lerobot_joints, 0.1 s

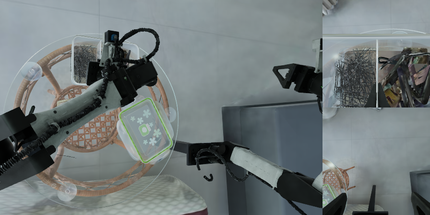R joints -13 77 99 -84 -6 -11, 274 -445 413, 47 0 -88, 0 -100 0, 94. L joints -60 122 93 -49 -26 -57, 289 46 167, 47 5 -88, 1 -100 -5, 2. Camera 142 202 898, 3 -44 -90, 1 -90 44
{"right_j1.pos": -13.0, "right_j2.pos": 77.1, "right_j3.pos": 98.9, "right_j4.pos": -84.5, "right_j5.pos": -6.2, "right_j6.pos": -11.4, "right_grip.pos": 100, "left_j1.pos": -60.0, "left_j2.pos": 121.5, "left_j3.pos": 93.2, "left_j4.pos": -49.1, "left_j5.pos": -25.6, "left_j6.pos": -56.6, "left_grip.pos": 2}

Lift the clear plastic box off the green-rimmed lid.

{"right_j1.pos": -13.0, "right_j2.pos": 77.1, "right_j3.pos": 98.9, "right_j4.pos": -84.5, "right_j5.pos": -6.2, "right_j6.pos": -11.4, "right_grip.pos": 100, "left_j1.pos": -59.2, "left_j2.pos": 122.9, "left_j3.pos": 91.4, "left_j4.pos": -43.3, "left_j5.pos": -25.0, "left_j6.pos": -55.3, "left_grip.pos": 0}
